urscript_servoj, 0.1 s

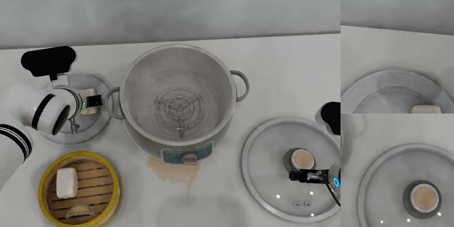R joints 77 63 -21 122 31 -42 -42, 272 -264 112, 27 -6 -96, -22 -98 0, 62. L joints -57 -108 128 32 -47 -35 -35, 539 184 31, 50 -6 -87, 0 -100 7, 33. Camera 112 37 796, 44 -5 -90, -12 -99 0
servoj([1.3384, 1.0949, -0.3634, 2.1377, 0.5487, -0.7265, -0.7317]) # right
rq_move(1) # right
servoj([-0.9869, -1.8807, 2.2256, 0.5507, -0.8151, -0.6026, -0.6053]) # left
rq_move(120) # left

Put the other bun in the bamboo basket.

rq_move(0) # right
servoj([-0.9605, -1.7998, 2.2316, 0.7183, -0.7856, -0.7004, -0.6754]) # left
rq_move(125) # left
